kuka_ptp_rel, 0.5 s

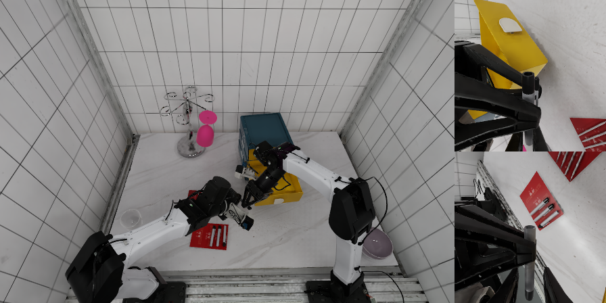R joints 32 113 97 -75 -45 -8, 253 -5 170, -39 59 -71, 49 -52 -70, 30. L joints -44 75 47 -10 1 91, 273 26 173, 54 -57 -62, -42 46 -78, 9. Camera -125 73 906, 64 -1 -77, -1 -100 1

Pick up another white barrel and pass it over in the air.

R: PTP_REL {A1 0.00, A2 -0.17, A3 -0.20, A4 0.34, A5 -0.12, A6 0.13}
R: GRIP(29.9)
L: PTP_REL {A1 -0.10, A2 0.18, A3 0.01, A4 0.10, A5 -0.08, A6 -0.07}
L: GRIP(0.0)
